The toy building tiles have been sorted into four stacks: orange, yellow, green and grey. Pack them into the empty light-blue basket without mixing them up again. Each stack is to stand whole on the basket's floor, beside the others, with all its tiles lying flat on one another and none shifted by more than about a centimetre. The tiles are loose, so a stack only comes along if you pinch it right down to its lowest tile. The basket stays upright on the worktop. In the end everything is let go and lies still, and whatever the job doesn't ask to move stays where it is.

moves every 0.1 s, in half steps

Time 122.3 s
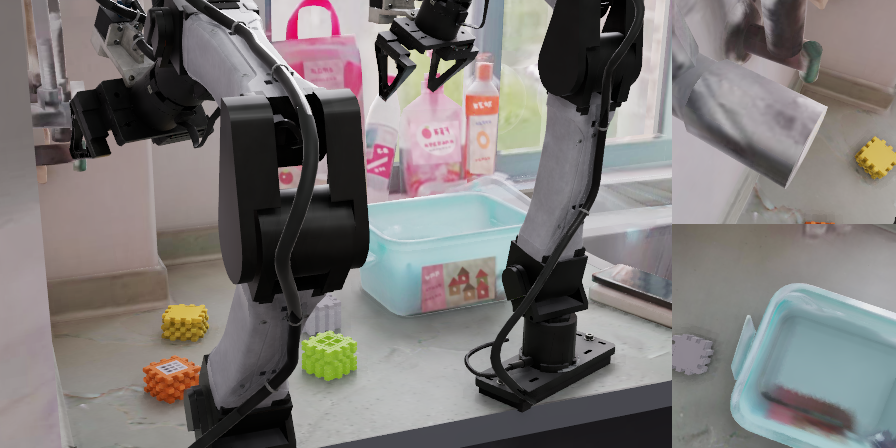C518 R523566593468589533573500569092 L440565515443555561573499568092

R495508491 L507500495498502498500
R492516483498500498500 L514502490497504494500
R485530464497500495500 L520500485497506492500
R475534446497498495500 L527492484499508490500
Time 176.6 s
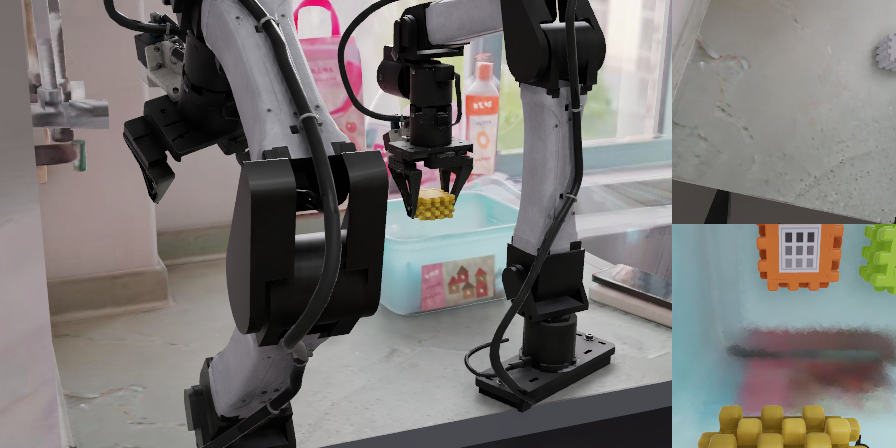C518 R531608593501600498590500543055 L466568490480579558581480556092

R507498509
R505492507
R503490506
R503488506
R503488506
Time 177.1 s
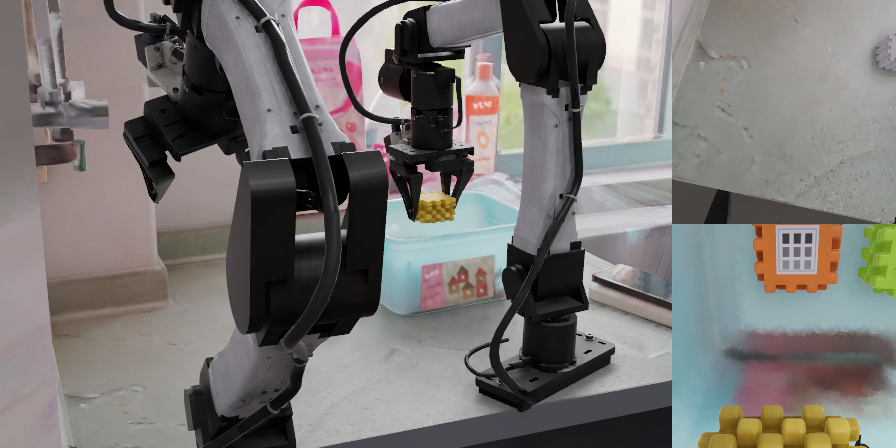C518 R531609593501600498590500543055 L466568490480579558581480556092

R503488506
R501488506
R499490506
R497490504
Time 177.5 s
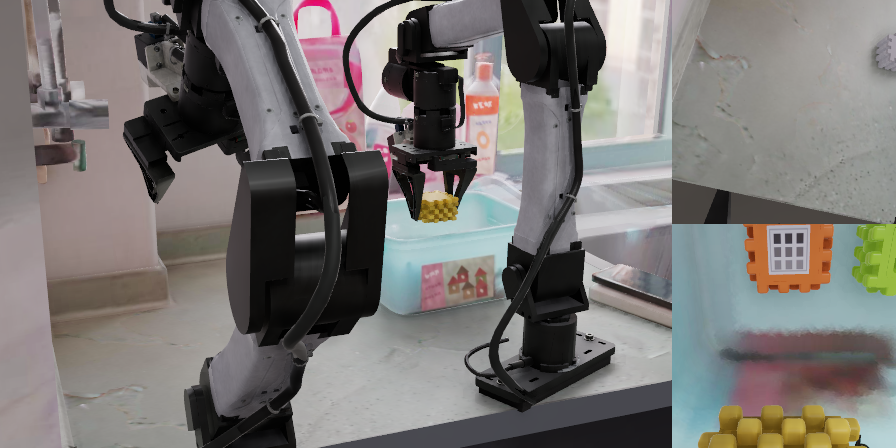C518 R532609593501600498591500542055 L466568490480579558581480556092

R497490504
R495490503
R495490505
R495492503
R498494502
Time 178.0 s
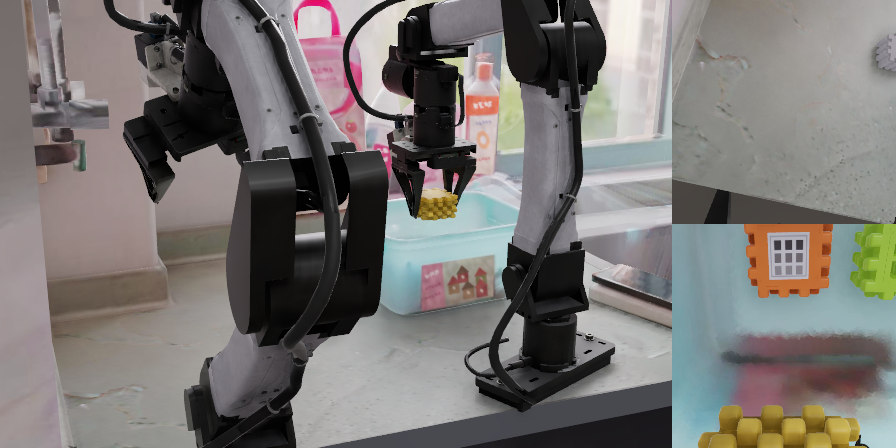C518 R532608594500600499591500542055 L466568490480579558581480556092

R498496500
R498496500
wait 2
R501520496
R503542494
R506572487
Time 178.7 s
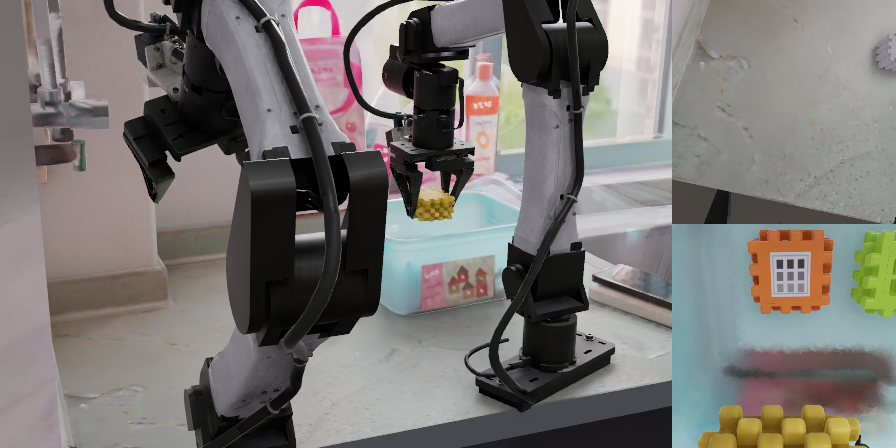C518 R531610596498600503591501542055 L466568490480579558581480556092

R509594479491498495490
R509580477491498495490
R509576479489498494490
R509582481489498494490
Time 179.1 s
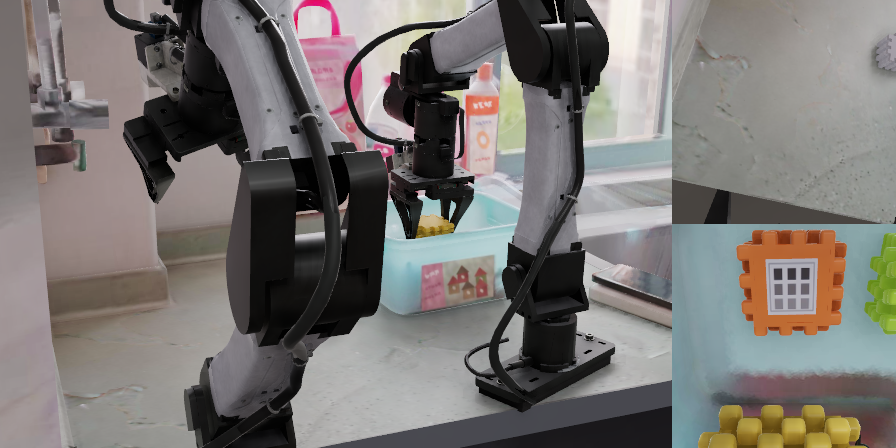C518 R531620596497600505591501542055 L466568490480579558581480556092

R509582481489498494490
R510580475485500492490
R509570477487500494490
R509566477487500494490
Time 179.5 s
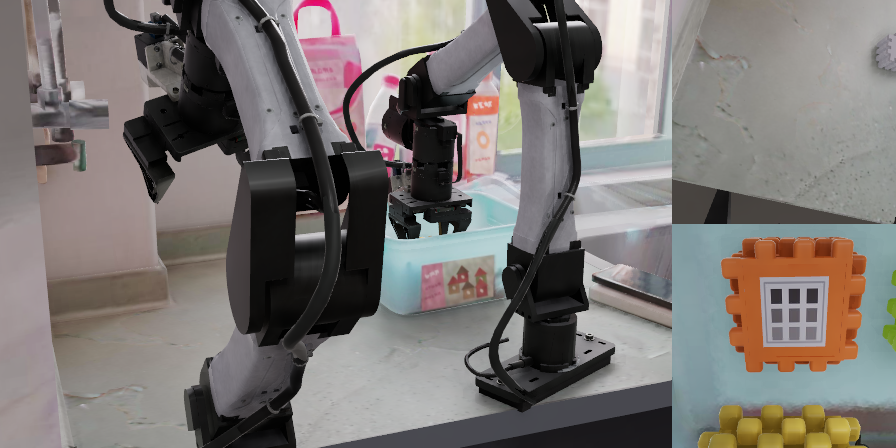C518 R531628596497600504591501542055 L466568490480579558581480556092

R512554475487500494490
R512552475489500494490
R511550477489500494490
R512552475489500494490
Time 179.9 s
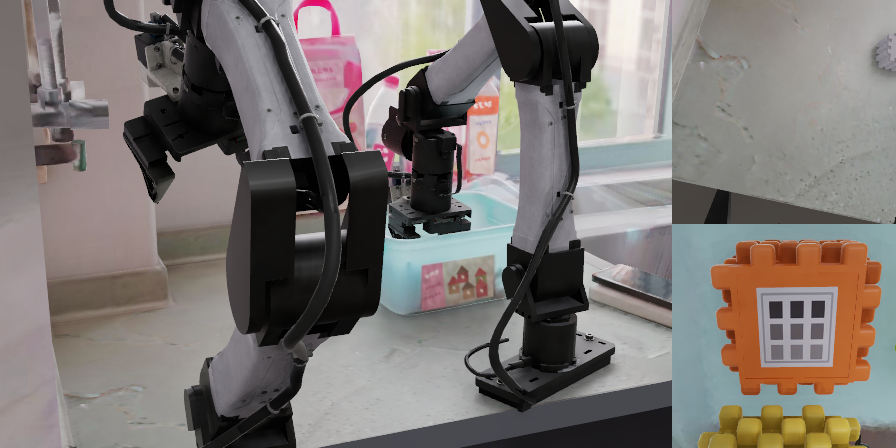C518 R531631596497600504591501542055 L466568490480579558581480556092

R512546475487500492490
R512544475487500492490
R511544477489500494490
R511546477489500494490
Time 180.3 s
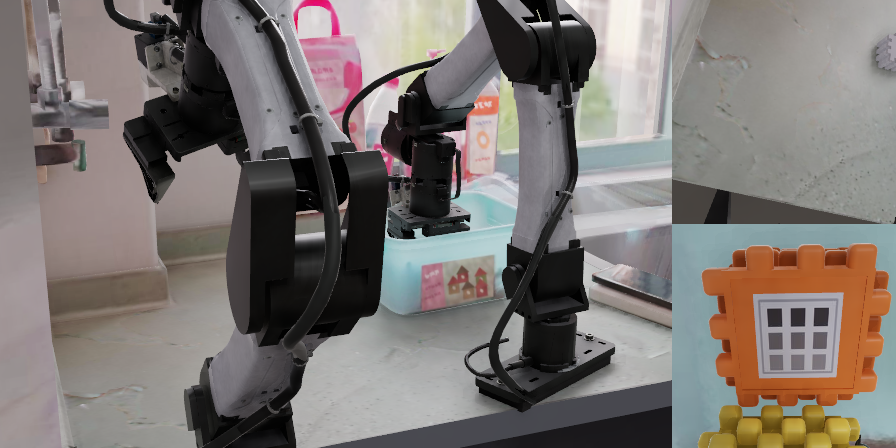C518 R530633597497600505591501542055 L466568490480579558581480556092

R514548472487500492490
R515550468485500492490
R515550468483500492490
R517550466483500492490
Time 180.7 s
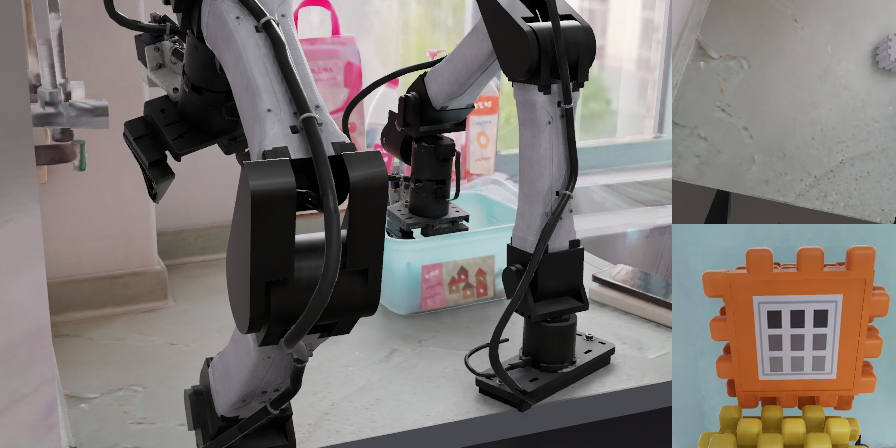C518 R530633598496600507591501542055 L466568490480579558581480556092

R517548464483500492490
R517548464483500492490
R517548464483500492490
R517548464483500492490
R517548464483500492490
R517548464483500492490
R517548464483500492490
R517546464483500492490
R517546464481500491490
R517546464483500492490
R517546464483500492490
R500500500500500500490
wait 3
R503492494
R506482489503500496490
R512474488
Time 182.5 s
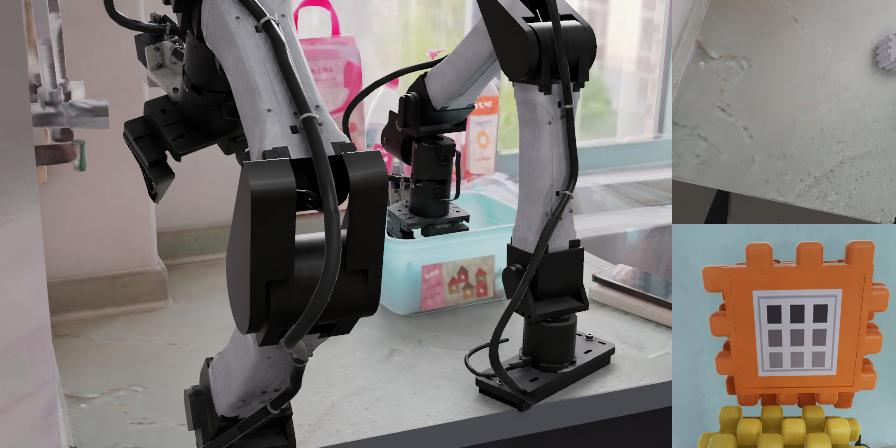C518 R530633597496600506591501542054 L466568490480579558581480556092

R518468490
R523466497506498503490
R530468502505498505490
R545474512505498505490
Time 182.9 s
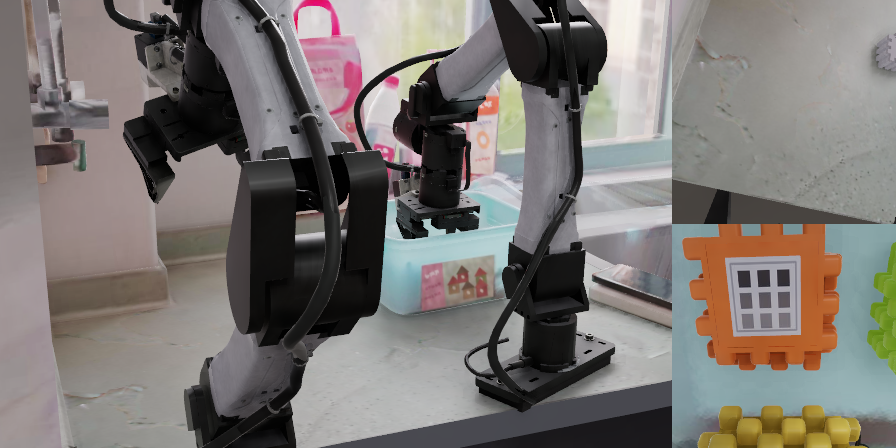C518 R534629597495600508591501541054 L466568490480579558581480556092

R552480519508496503490
R538486515506494503490
R533492511504492501490
R531496510502492502490
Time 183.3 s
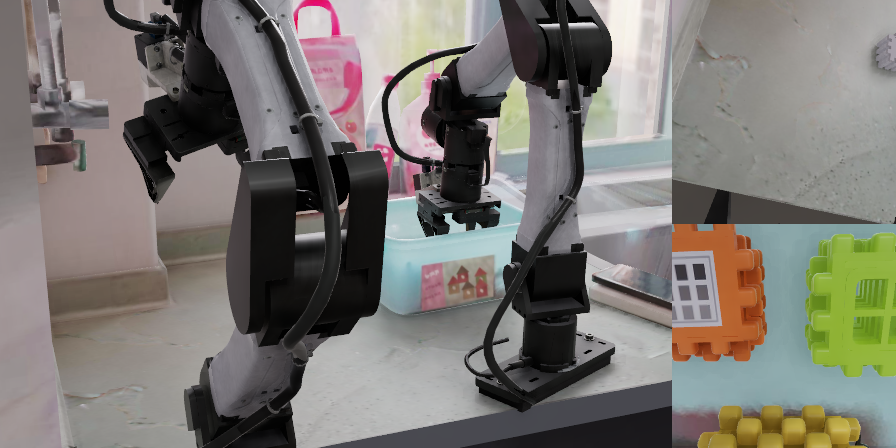C518 R541628600494599509591502541054 L466568490480579558581480556092

R533498511
R525500510
R519502509
R515504508
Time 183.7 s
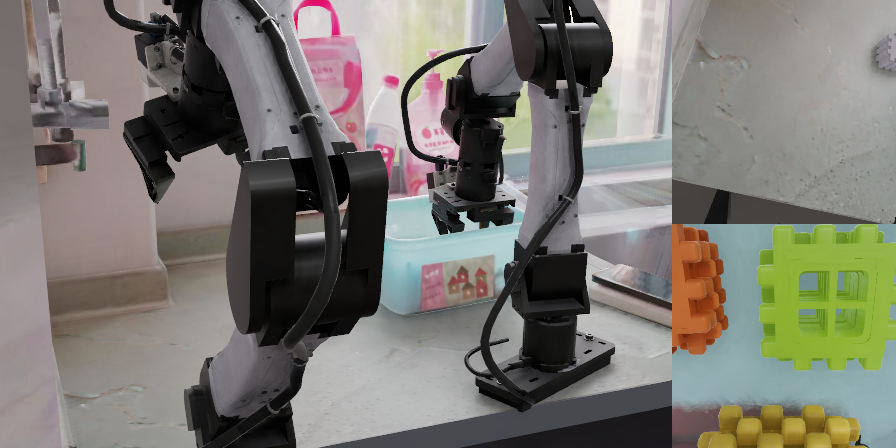C518 R546628602494599509591502542054 L466568490480579558581480556092

R515506506
R512508504
R510512503498498500490
R510516501496498497490
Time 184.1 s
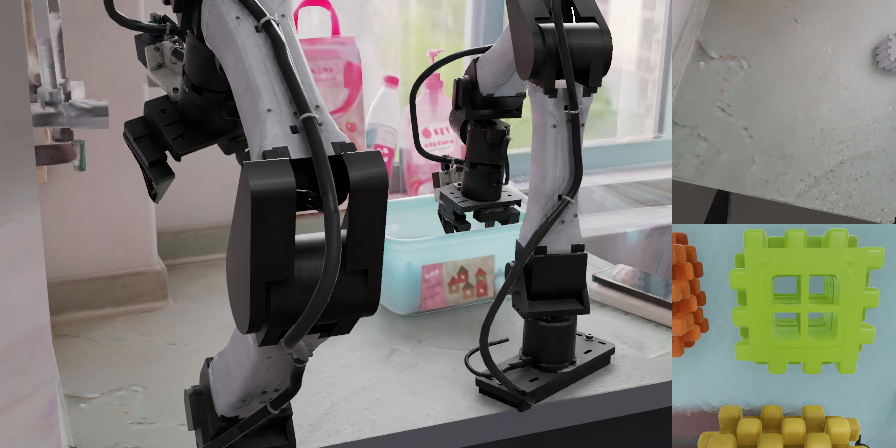C518 R548628603493599510591502542054 L466568490480579558581480556092

R506514499
R503508496497500495490
R501504496
R502504498
R502504498
R502504498
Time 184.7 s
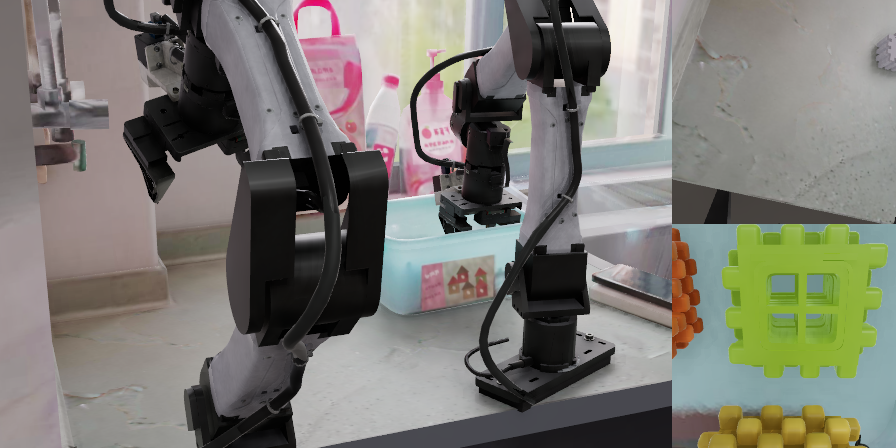C518 R548629603494599509590502543054 L466568490480579558581480556092

R502504498
R504502499
hold
hold
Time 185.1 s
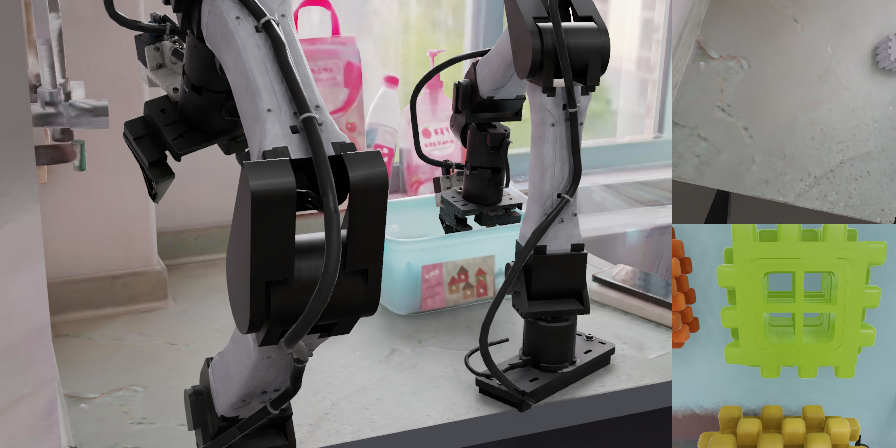C518 R549629603494599508591501542054 L466568490480579558581480556092

hold
hold
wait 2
R498506498498500500490
R500512498496500499490
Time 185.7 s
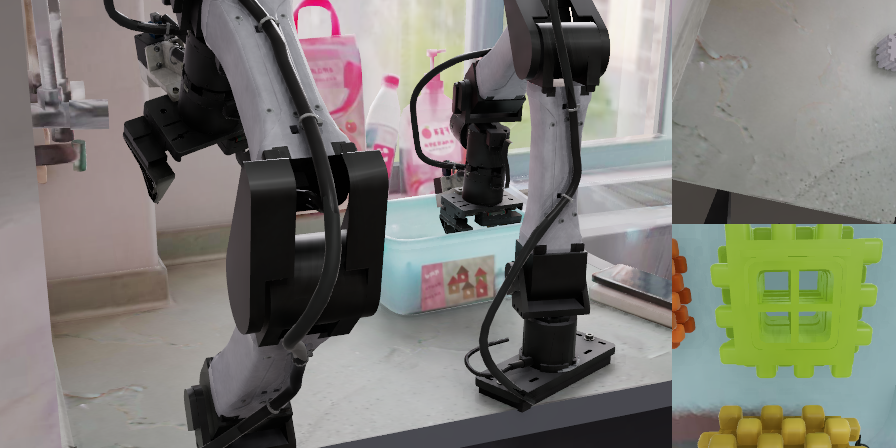C518 R549630603495600508591501542054 L466568490480579558581480556092

R501520496492500497490
R500524498492500497490
R498526500492500497490
R498524502494498497490
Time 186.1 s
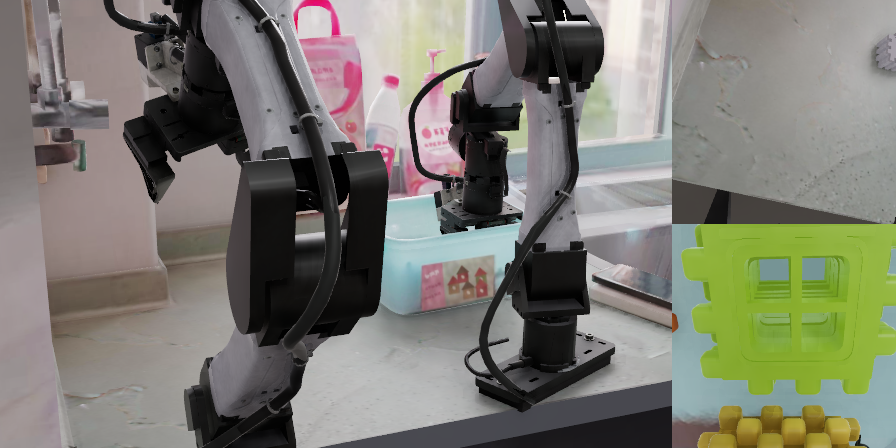C518 R550634601497600502591502541054 L466568490480579558581480556092

R495516505
R495512507
R495512507500498498490
R495514503
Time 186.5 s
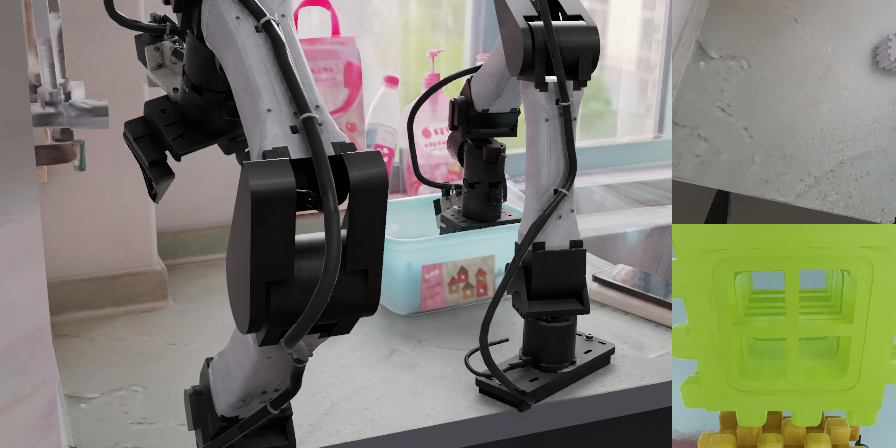C518 R550637602498600500591502541054 L466568490480579558581480556092

R495516503
R493514505500498498490
R494514501
R494514499498498500490
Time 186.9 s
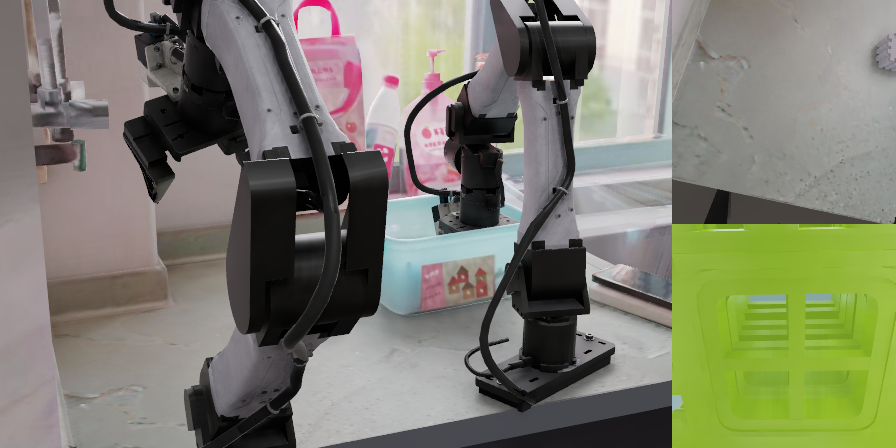C518 R550639602499600499591501541054 L466568490480579558581480556092

R496508501
R496506501
R496502501
R496502501
R496502501
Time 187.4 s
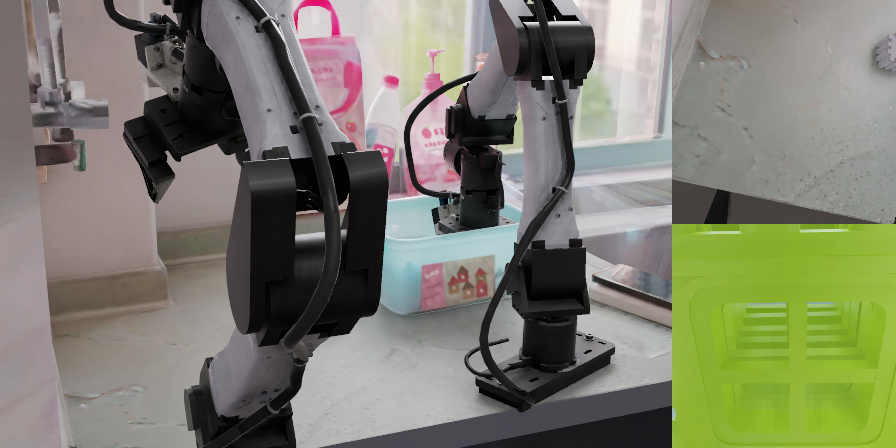C518 R550639602499600499591501541054 L466568490480579558581480556092

R496502501
hold
hold
hold
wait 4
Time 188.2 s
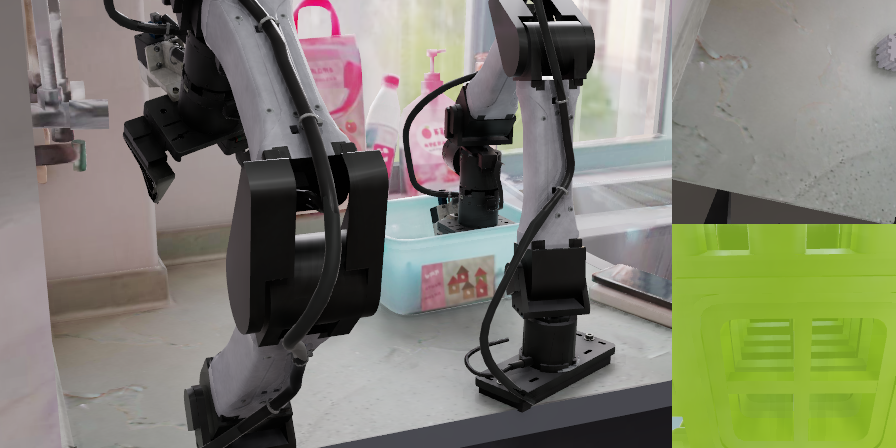C518 R549639603499600499591501542054 L466568490480579558581480556092

R501502496498500500514
R501502496498500500509
R500502498498500500505
hold
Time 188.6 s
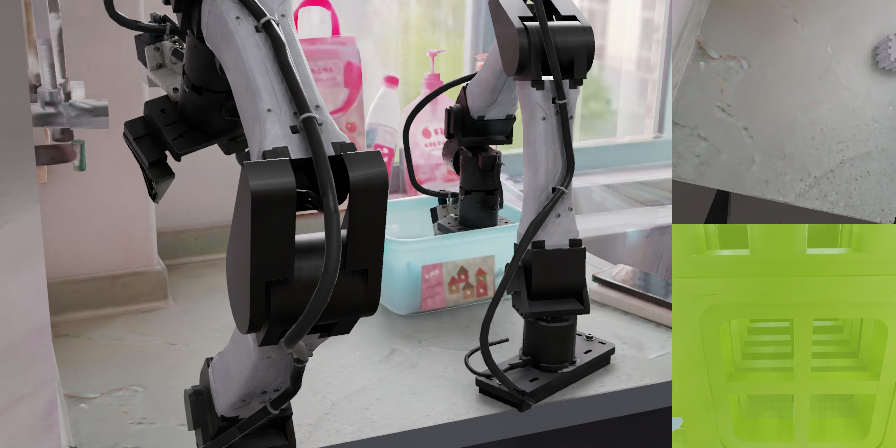C518 R549639602499600499591501542063 L466568490480579558581480556092

hold
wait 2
R500484500504500501500
R500466500508500501500
R499442504518500502500
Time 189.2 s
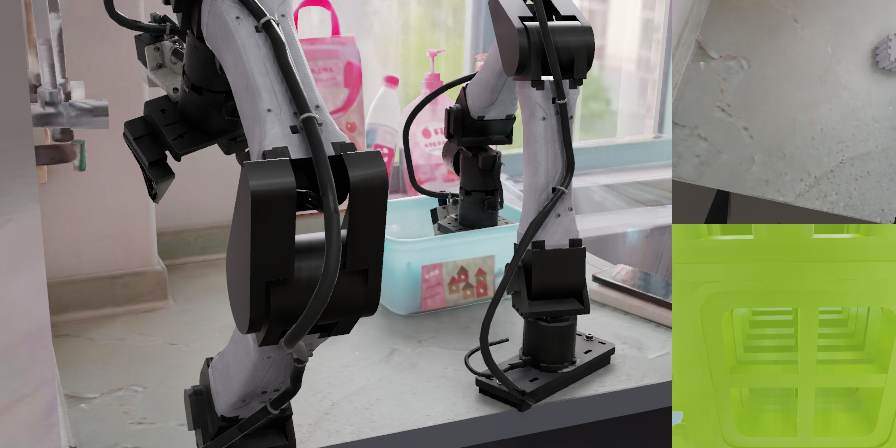C518 R549639602499600498591501542063 L466568490480579558581480556092

R499418508526500504500
R498402512535500507500
R498398514539500508500
R496384512527500506500
